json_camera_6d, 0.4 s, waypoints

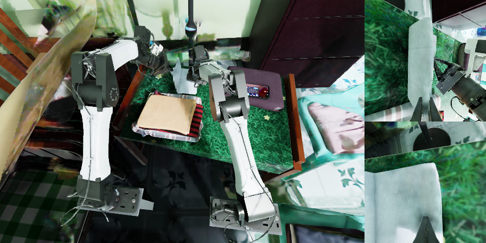R 69 -227 890, -9 -8 99, 95 28 11, 0. L -56 -245 790, 64 10 76, 75 -30 -59, 9. Camera 686, -5 -49 -87
{"right": {"position": [0.069, -0.227, 0.890], "rotation": [0.287, -0.957, -0.049, 0.954, 0.281, 0.106], "gripper": 0.000}, "left": {"position": [-0.056, -0.245, 0.790], "rotation": [-0.169, -0.947, 0.273, 0.748, -0.303, -0.590], "gripper": 0.009}}

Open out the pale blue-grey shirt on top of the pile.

{"right": {"position": [0.069, -0.222, 0.891], "rotation": [0.291, -0.956, -0.035, 0.953, 0.287, 0.094], "gripper": 0.012}, "left": {"position": [-0.057, -0.244, 0.790], "rotation": [-0.161, -0.947, 0.278, 0.749, -0.301, -0.590], "gripper": 0.000}}
